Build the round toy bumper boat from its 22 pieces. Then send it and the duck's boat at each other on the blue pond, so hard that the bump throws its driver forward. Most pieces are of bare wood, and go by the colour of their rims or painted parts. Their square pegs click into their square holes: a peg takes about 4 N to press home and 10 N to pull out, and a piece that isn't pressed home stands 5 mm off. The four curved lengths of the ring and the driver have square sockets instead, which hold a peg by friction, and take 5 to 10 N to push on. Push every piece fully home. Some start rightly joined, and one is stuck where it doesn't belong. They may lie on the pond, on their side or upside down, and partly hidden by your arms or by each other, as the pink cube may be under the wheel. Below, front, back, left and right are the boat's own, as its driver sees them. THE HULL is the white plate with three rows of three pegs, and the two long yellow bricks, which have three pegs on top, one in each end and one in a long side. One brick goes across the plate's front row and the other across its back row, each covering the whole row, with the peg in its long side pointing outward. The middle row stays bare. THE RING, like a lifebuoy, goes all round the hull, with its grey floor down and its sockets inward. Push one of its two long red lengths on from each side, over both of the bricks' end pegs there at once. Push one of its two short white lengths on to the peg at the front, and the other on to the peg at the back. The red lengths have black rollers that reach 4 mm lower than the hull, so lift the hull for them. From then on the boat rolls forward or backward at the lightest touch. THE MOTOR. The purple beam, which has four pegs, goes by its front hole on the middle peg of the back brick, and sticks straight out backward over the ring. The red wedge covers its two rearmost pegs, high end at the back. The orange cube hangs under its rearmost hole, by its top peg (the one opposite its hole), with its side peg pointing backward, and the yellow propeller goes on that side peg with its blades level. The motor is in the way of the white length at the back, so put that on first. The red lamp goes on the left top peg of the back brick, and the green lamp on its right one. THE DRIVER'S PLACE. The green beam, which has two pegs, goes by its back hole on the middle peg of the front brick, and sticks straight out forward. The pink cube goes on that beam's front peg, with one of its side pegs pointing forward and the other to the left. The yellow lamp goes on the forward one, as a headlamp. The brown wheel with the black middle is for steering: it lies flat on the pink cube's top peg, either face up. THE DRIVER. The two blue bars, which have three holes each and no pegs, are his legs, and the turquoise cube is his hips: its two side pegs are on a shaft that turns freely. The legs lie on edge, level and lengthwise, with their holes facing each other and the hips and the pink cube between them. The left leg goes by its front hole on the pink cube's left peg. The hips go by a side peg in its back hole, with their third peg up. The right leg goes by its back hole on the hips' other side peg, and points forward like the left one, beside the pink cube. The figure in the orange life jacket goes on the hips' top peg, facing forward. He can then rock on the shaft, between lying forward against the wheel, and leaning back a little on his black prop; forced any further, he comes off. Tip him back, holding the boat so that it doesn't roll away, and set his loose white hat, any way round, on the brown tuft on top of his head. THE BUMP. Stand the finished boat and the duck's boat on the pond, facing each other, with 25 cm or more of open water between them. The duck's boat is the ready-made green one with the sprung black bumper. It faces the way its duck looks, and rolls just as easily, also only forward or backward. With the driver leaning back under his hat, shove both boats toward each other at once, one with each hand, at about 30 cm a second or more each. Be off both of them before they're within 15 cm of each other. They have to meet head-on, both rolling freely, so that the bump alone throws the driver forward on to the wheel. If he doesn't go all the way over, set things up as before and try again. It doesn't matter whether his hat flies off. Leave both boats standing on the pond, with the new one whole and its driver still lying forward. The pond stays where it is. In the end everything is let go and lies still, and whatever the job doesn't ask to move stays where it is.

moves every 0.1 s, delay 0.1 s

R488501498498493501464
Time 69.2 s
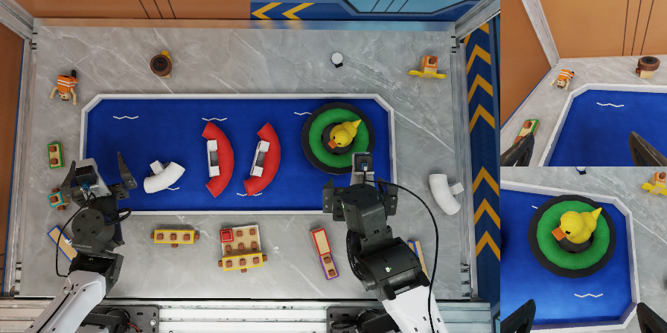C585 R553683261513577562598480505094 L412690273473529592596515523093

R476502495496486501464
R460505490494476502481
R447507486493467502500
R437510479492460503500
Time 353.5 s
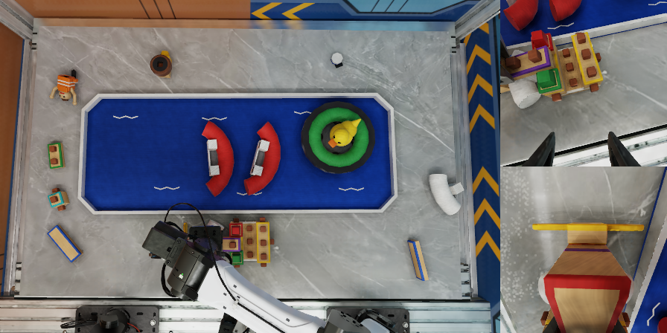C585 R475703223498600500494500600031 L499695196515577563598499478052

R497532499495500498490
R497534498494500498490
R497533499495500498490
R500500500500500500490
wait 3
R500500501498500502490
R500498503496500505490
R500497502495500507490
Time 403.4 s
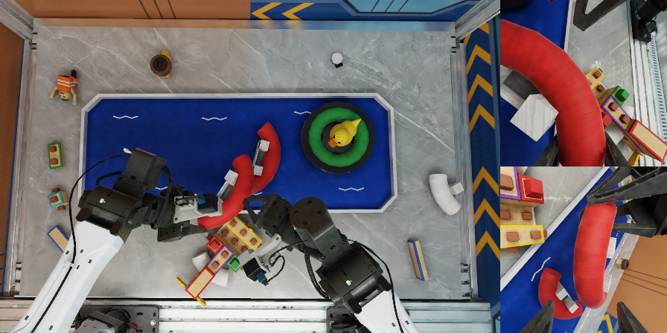C585 R498674246432567530447427544058 L474684237565573479506467406040

R496501506
R497501504
R498500503
R498501503
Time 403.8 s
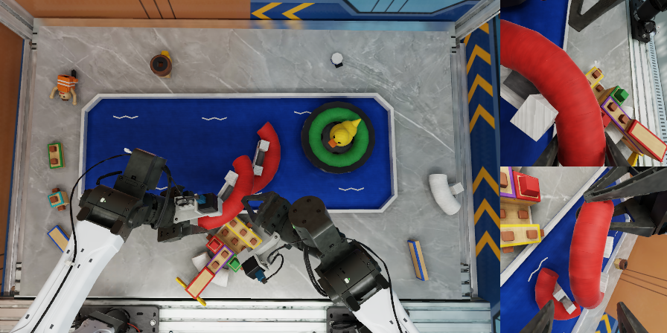C585 R498674247432567530448427544058 L474684237565573478506466406040

R498501503
R498501503
R499501502
R499501502
R499501502
R499501502
R499501502
R499501502
R492510502499498501500
R487517503499497502500
R487517501499497502500
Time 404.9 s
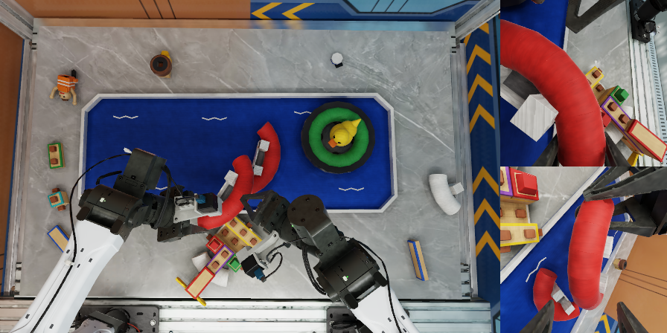C585 R497676248432566530448427543058 L474684237565573478507466406040

R487515502
R487508504501500502500
R487507506
R490506505
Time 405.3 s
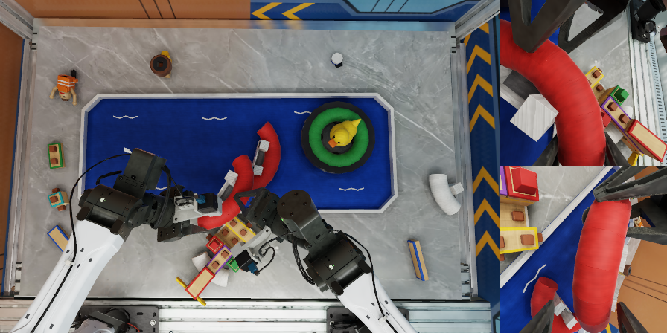C585 R493681248431566528447426542058 L474684237565573478507466406040

R493504506
R494502507
R492500507501503501500
R491498508501503501500
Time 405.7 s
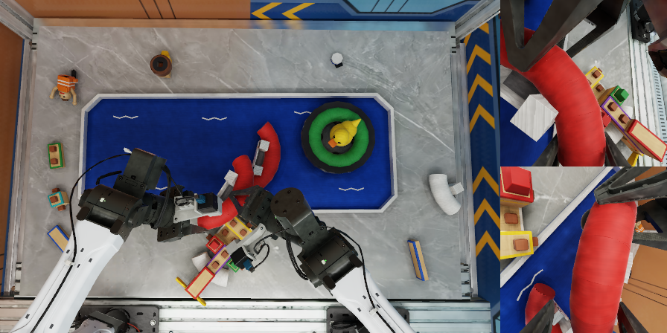C585 R491684249431566528447427542058 L473684237565573478507466406040

R495495506502502502500
R499494505501502501500
R501493505
R501494504
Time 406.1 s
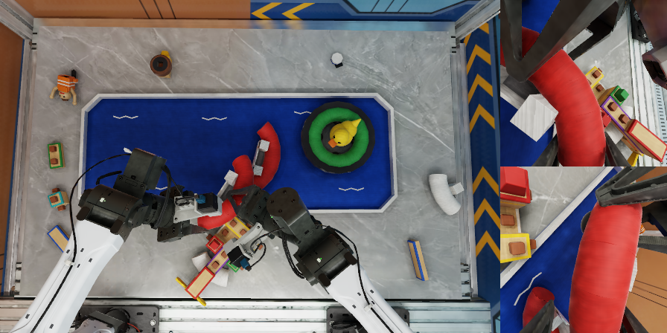C585 R490684250430566528447426542058 L473684237565573478507466406040

R501494504
R500494503
R500494504
R500494504
R501494504
R501494504
R501494504
R500494504
R500494503
R500494503
R500494503
R500494504
R500494504
R500495503
R500495503
R500496502
